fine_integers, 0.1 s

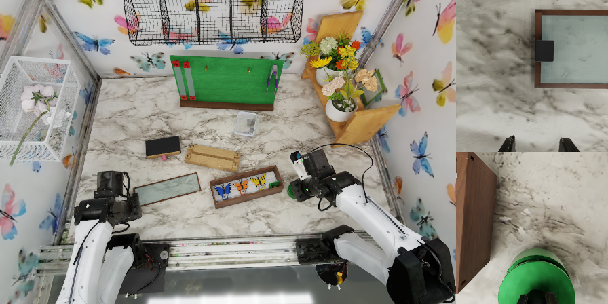R 202 -229 52, 32 12 -94, 34 -94 -1, 16. L 132 324 66, 25 6 -97, 24 -97 0, 33. Camera -91 16 901, 45 -1 -89, -3 -100 0
20181,-22925,5233,-29863,-5217,-5192,1552,13225,32374,6638,-30611,-3654,-4016,3332

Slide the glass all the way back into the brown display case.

20385,-22927,5136,-29909,-5238,-5248,32,13229,32397,6642,-30596,-3672,-3989,3402
